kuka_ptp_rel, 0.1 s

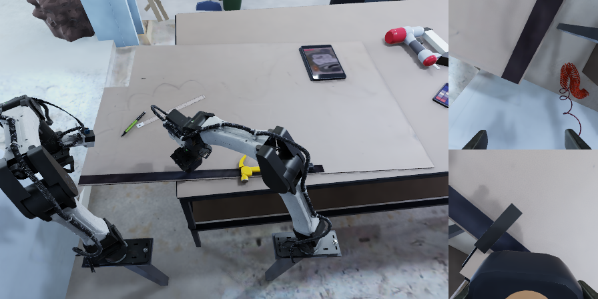R joints 53 121 102 -56 1 11, 284 72 97, 17 19 -97, 67 -74 -3, 79. L joints 32 96 85 -80 0 94, 251 454 160, -1 -1 -100, -89 -46 1, 64. Camera -190 -22 888, 54 -3 -84, -4 -100 1

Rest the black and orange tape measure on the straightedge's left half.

R: PTP_REL {A1 1.09, A2 3.01, A3 4.97, A4 -2.04, A5 0.17, A6 0.65}
R: GRIP(68.7)
L: GRIP(63.7)
